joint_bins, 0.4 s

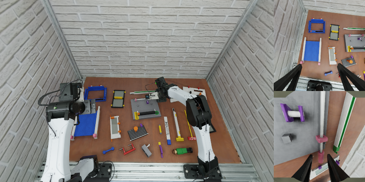R joints 24 132 102 -37 6 -76, 499 -102 38, 41 7 -91, 90 14 41, 37. L joints 8 63 79 -72 0 0, 249 339 291, 55 8 -83, 14 -99 0, 88. Camera -121 68 897, 62 0 -78, 1 -100 1

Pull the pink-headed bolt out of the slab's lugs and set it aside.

128 129 130 126 128 128 3 128 128 128 128 128 128 255
